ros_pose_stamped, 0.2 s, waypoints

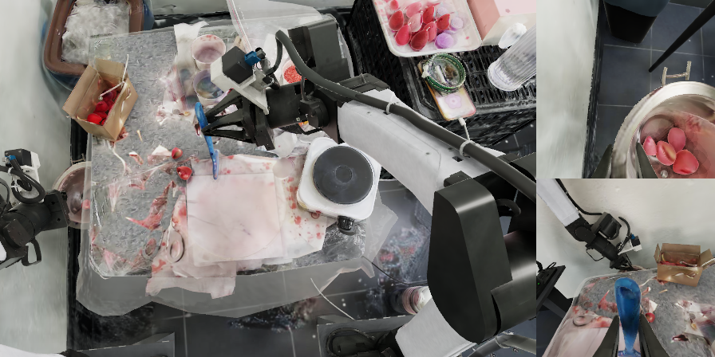R 360 36 167, -5 96 -27, 98 0 -20, 16. L 328 353 -51, 56 -3 -83, 8 -99 8, 18. Camera 118 1 682, 28 -8 -96, -10 -99 5
right_pose: {position: {x: 0.3600, y: 0.0360, z: 0.1671}, orientation: {x: -0.605, y: -0.518, z: -0.369, w: 0.479}}
right_gripper: {position: 0.0159}
left_pose: {position: {x: 0.3275, y: 0.3530, z: -0.0514}, orientation: {x: 0.955, y: 0.049, z: 0.290, w: 0.028}}
left_gripper: {position: 0.0179}

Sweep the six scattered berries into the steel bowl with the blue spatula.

right_pose: {position: {x: 0.3597, y: 0.0371, z: 0.1694}, orientation: {x: -0.601, y: -0.517, z: -0.369, w: 0.485}}
right_gripper: {position: 0.0000}
left_gripper: {position: 0.0006}
